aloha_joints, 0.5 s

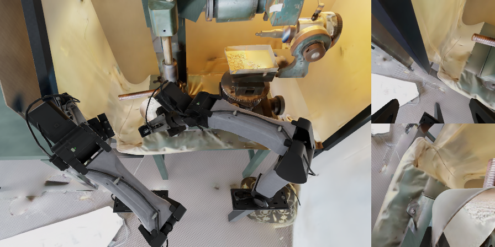R joints 59 91 85 -46 4 -65, 227 131 222, 36 50 -79, 73 37 57, 6. L joints 51 47 82 -83 16 17, 138 334 322, 61 33 -72, 47 -88 0, 92. Camera -155 38 823, 53 1 -85, -1 -100 -2
[0.897, 0.815, 1.433, -1.443, 0.283, 0.298, 1.00, 1.031, 1.587, 1.491, -0.797, 0.065, -1.132, 0.07]

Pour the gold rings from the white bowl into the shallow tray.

[0.897, 0.815, 1.433, -1.443, 0.283, 0.298, 1.00, 1.142, 1.806, 1.608, -0.864, 0.160, -1.093, 0.05]
